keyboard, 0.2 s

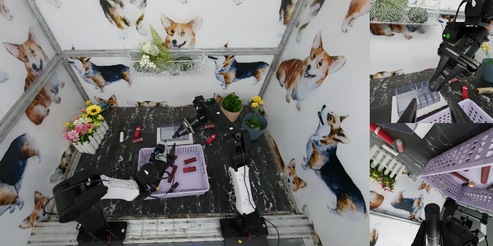R -33 711 515, -80 55 -25, 53 45 -71, 17. L -70 679 436, 33 -8 94, 94 -1 -33, 41. Camera 889, 0 77 64, 100 0 0

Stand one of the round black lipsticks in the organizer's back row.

R> x15 L> x1
